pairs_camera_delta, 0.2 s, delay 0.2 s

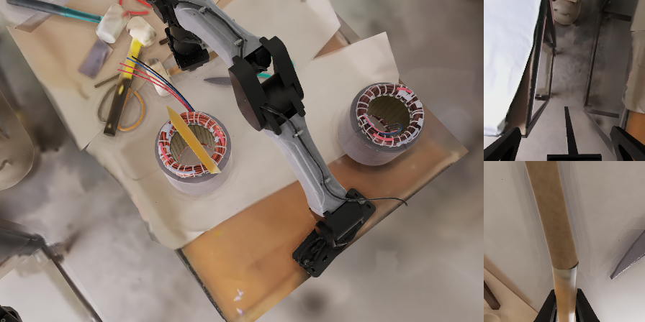R -118 -224 1019, -3 27 96, 40 89 -23, 18. L -351 244 603, -30 -6 95, 68 -71 17, 92. Camera 940, 0 -28 -96

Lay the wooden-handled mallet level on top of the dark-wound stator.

R: position x=+67 y=+5 z=-90 rotation rx=+1.3 ry=-0.6 rz=+0.0 grip=-18 | L: position x=+0 y=+0 z=+0
